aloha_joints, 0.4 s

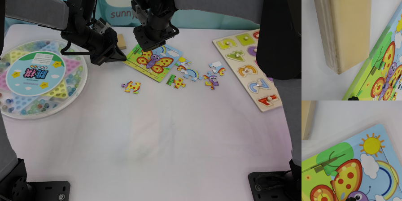R joints 39 133 112 -50 7 10, 420 9 46, 31 11 -94, 46 -89 5, 0. L joints -15 119 73 -19 38 -35, 403 96 17, 14 -66 -73, 14 -72 68, 0. Camera -61 44 533, 50 -5 -86, -5 -100 3
[-0.267, 2.082, 1.277, -0.340, 0.655, -0.616, 0.00, 0.687, 2.315, 1.952, -0.873, 0.121, 0.173, 0.00]

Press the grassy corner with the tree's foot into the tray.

[-0.268, 2.085, 1.275, -0.348, 0.643, -0.622, 0.00, 0.650, 2.359, 1.999, -0.801, -0.022, -0.095, 0.00]
